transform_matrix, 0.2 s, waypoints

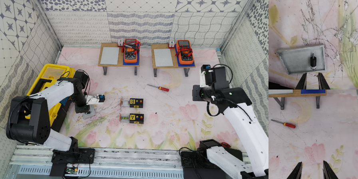R 258 -273 213, 58 0 -81, 0 -100 1, 36. L 231 284 53, 1 0 -100, -96 -29 -1, 21. Camera -143 -3 863, 53 3 -85, 3 -100 -2
right matrix: 0.815 0.004 0.580 0.258 0.006 -1.000 -0.002 -0.273 0.580 0.005 -0.815 0.213; gripper: 0.036
left matrix: 0.293 -0.956 0.005 0.231 -0.956 -0.293 0.005 0.284 -0.003 -0.006 -1.000 0.053; gripper: 0.021

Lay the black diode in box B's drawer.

right matrix: 0.814 0.003 0.580 0.258 0.006 -1.000 -0.002 -0.273 0.580 0.005 -0.814 0.213
left matrix: 0.291 -0.957 0.006 0.231 -0.957 -0.291 0.003 0.282 -0.001 -0.007 -1.000 0.043
